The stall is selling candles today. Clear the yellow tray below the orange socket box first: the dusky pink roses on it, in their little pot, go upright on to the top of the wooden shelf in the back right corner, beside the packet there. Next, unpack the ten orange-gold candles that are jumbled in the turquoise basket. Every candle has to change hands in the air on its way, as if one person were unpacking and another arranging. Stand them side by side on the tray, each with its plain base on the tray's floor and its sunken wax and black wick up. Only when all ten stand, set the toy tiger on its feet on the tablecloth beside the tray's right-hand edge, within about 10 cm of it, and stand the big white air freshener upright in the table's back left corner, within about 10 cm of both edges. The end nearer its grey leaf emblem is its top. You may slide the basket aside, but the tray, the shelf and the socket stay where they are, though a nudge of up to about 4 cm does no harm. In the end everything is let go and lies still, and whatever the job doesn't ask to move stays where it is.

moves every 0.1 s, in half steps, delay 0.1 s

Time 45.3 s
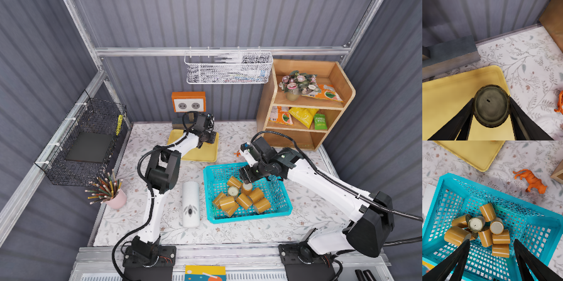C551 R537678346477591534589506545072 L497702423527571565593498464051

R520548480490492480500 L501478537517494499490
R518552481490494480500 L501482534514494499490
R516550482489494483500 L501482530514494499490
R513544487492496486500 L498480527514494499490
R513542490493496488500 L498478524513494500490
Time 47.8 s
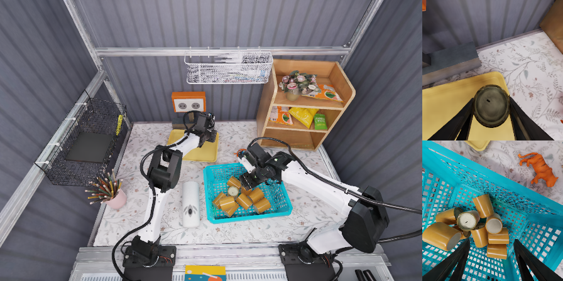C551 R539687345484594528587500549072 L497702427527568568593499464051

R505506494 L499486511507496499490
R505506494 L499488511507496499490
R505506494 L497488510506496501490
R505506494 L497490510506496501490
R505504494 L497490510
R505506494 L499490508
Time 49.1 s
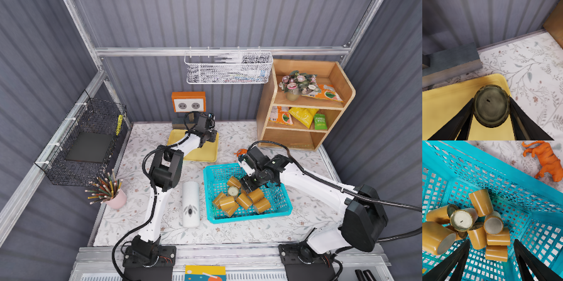C551 R540694343486596526587499550072 L497705429526567569594500465051

R488564527511500504500 L503508518
R485546532512500506500 L501508512
R485536532511500507500 L498508507
R490534523508500504500 L498508504500498500514
R497540512 L498508501500498500510
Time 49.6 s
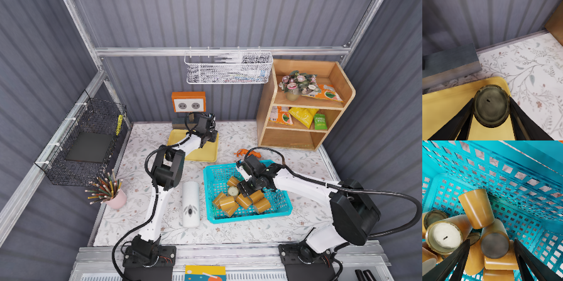C551 R538706346485594529587498550072 L498706431526566571594500465052

R501524507 L498508501500498500508
R504516502 L497510500
R506512498497500500460 L496514498
R505510496497500500460 L495514496
R509510498499500498460 L495514496
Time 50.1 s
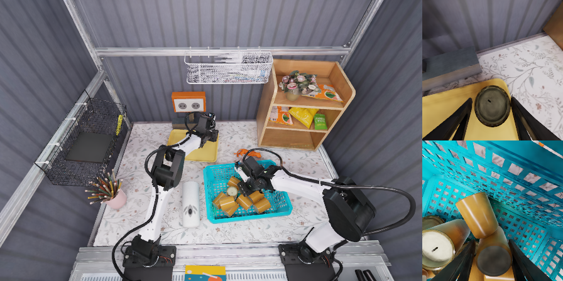C551 R537709347484594531586498551054 L499705432527564572594500465061

R507508499499500498460 L496516495
R506508498497502500460 L496516495
R506508498497502500460 L496516495
R506508498 L493504488
R507508499 L491494482
R506492498 L485474468
R506478498 L480456458
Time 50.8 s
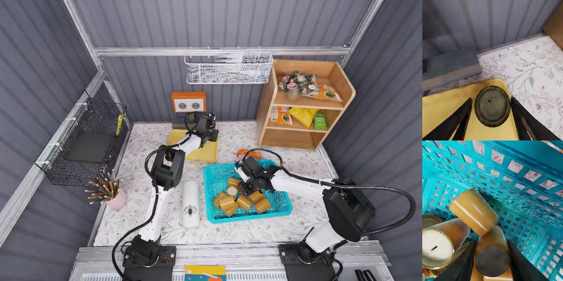C551 R537709347484594531586498551049 L498706432527565572594500465061

R504452499 L473418445495498491500
R506426501 L467382445497496480500
R498386507502502503490 L467374445493496468518
R491356512507502509490 L461386447488494459518
R476358521515504519490 L461420447482494458509
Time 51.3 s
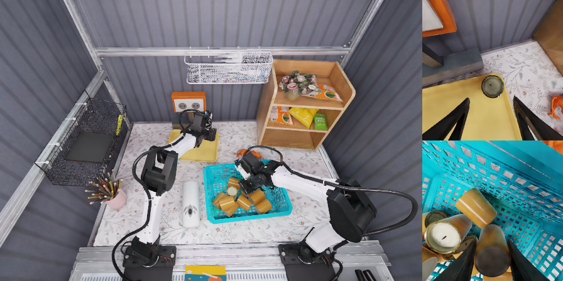C551 R538702347486595528586497551049 L494692424531563571594492466073

R464374525517506525490 L466450440479496460500
R462406522515508526490 L480466442479498466500
R448420530519508534490 L483458439479500463500
R431420538523508543490 L481442436479500460500
R431424538523506540490 L481446444483500465500
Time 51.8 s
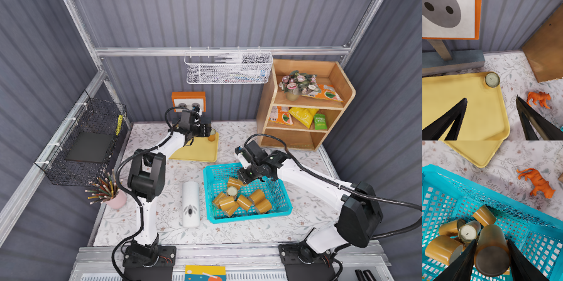C551 R533687351479591535588502548049 L488683418541561568591470471078

R418414548528506549490 L478440439482498464500
R411408554532506554490 L480442432481500459500
R423414547530506548490 L487460437481502469500
R417414547529504551490 L484454434480502465500
R414418546530504555490 L484448427479502460500
